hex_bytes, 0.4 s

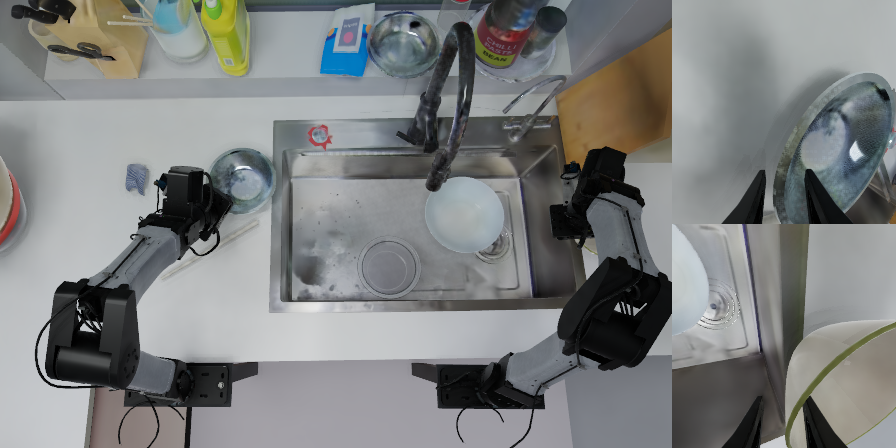R 495 982 237, 30 95 -3, 96 -30 -1, 34. L -241 1004 299, 19 87 45, 56 -47 68, 34. Camera 1239, 0 97 25, 100 0 0

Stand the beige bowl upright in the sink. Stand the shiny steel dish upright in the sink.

7ED7FB8048097F5804FFF7F47E680581A7F6810FFF
